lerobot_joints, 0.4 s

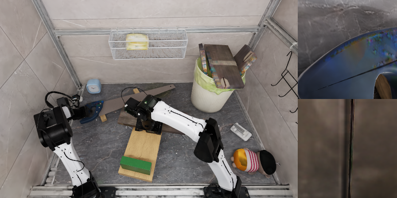R joints 57 126 123 -84 11 68, 264 43 158, 17 -5 -98, -20 -98 2, 75. L joints 28 121 74 -13 33 9, 467 441 32, 62 -30 -73, 2 -92 40, 37. Camera -134 34 876, 64 1 -77, 0 -100 -2
{"right_j1.pos": 57.1, "right_j2.pos": 125.9, "right_j3.pos": 123.2, "right_j4.pos": -84.3, "right_j5.pos": 10.7, "right_j6.pos": 67.6, "right_grip.pos": 80, "left_j1.pos": 27.7, "left_j2.pos": 121.3, "left_j3.pos": 73.8, "left_j4.pos": -13.1, "left_j5.pos": 33.2, "left_j6.pos": 9.0, "left_grip.pos": 39}

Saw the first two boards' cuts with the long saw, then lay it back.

{"right_j1.pos": 56.8, "right_j2.pos": 126.1, "right_j3.pos": 123.2, "right_j4.pos": -84.0, "right_j5.pos": 11.3, "right_j6.pos": 67.6, "right_grip.pos": 80, "left_j1.pos": 27.7, "left_j2.pos": 121.3, "left_j3.pos": 73.6, "left_j4.pos": -13.1, "left_j5.pos": 33.2, "left_j6.pos": 9.0, "left_grip.pos": 38}
